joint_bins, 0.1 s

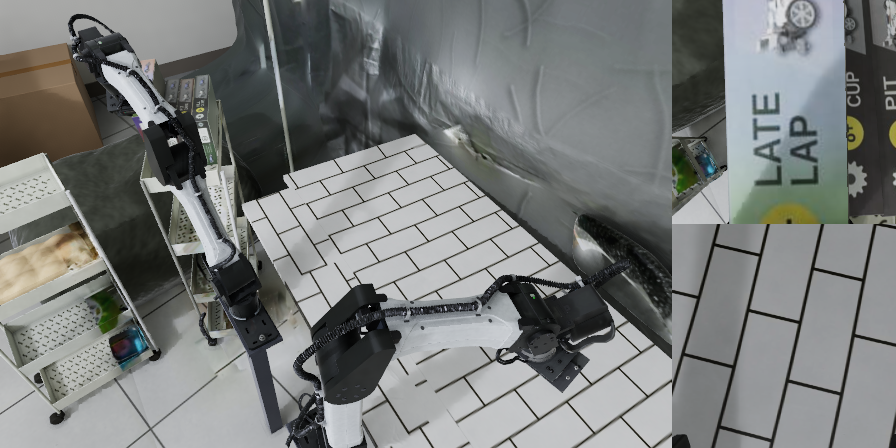R joints -18 89 77 -50 -14 -24, 373 -265 174, 50 10 -86, 17 -98 -1, 93. L joints 100 120 140 -85 20 27, -20 653 277, 27 46 -84, 92 -39 8, 34. Camera -142 -441 930, 36 59 -72, 85 -52 0

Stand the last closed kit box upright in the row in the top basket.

128 128 128 128 128 128 255 127 131 126 129 125 128 72
